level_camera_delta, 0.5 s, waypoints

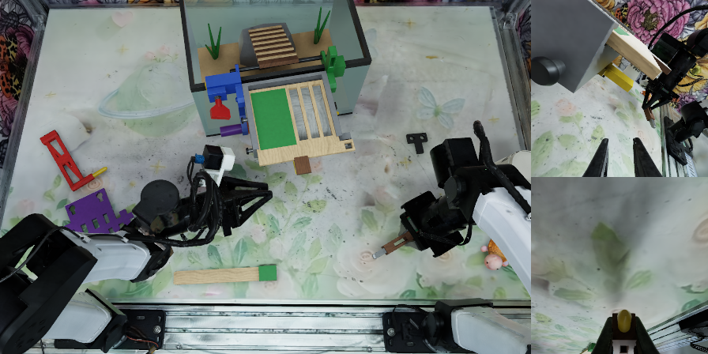R 256 791 167, -24 97 -9, 48 3 -88, 18. L -16 714 233, 94 10 32, 32 -56 -76, 24. Camera 844, -1 94 34, 100 2 0

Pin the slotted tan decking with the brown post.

R502491489496499500482 L500500500500500500501
